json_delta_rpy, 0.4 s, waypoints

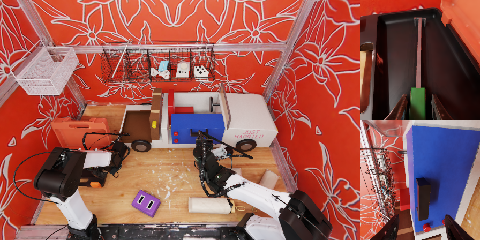R 332 -142 196, 96 0 -28, -28 -2 -96, 62. L 291 378 21, 21 77 -60, 97 -26 0, 32. Camera -127 -54 874, 65 1 -76, 0 -100 -1

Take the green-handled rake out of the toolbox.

{"right": {"position": {"x": 0.4, "y": -0.5, "z": 0.0}, "rotation": {"roll": 0.4, "pitch": -0.4, "yaw": -0.2}, "grip": 0.67}, "left": {"position": {"x": -2.4, "y": -0.2, "z": -1.9}, "rotation": {"roll": 0.3, "pitch": 1.0, "yaw": -0.1}, "grip": 0.00}}
